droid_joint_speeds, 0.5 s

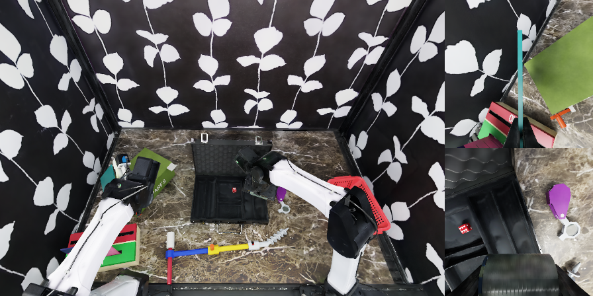R joints 41 108 90 -64 15 59, 323 -94 119, 26 -11 -96, -36 -93 1, 65. L joints -14 66 60 -61 -49 -24, 256 376 227, 41 67 -61, 50 -73 -47, 4. Camera -114 51 893, 64 -1 -77, 0 -100 1

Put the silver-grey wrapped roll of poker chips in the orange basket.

[-0.29, -0.21, -0.17, -0.07, -0.05, 0.08, 0.74, 0.17, 0.02, 0.14, -0.21, 0.16, -0.27, 1.00]
